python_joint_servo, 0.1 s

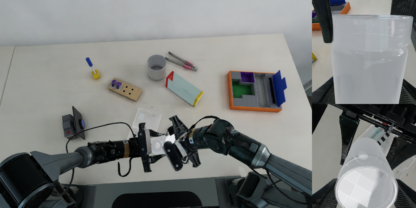R joints 50 72 -49 12 49 -74, 153 -63 186, 13 42 -90, 86 41 32, 62. L joints -41 97 -24 45 -48 -10, 160 -32 127, 14 -90 -41, -98 -7 -18, 63. Camera 10 -5 860, 39 -1 -92, -5 -100 -1
right.servo_j([0.880, 1.253, -0.848, 0.211, 0.852, -1.288])
right.gripper.move(0.062)
left.servo_j([-0.708, 1.697, -0.425, 0.779, -0.832, -0.167])
left.gripper.move(0.063)

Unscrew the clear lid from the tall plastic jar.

right.servo_j([0.888, 1.240, -0.855, 0.198, 0.864, -1.618])
right.gripper.move(0.021)
left.servo_j([-0.707, 1.700, -0.425, 0.778, -0.828, -0.169])
left.gripper.move(0.023)
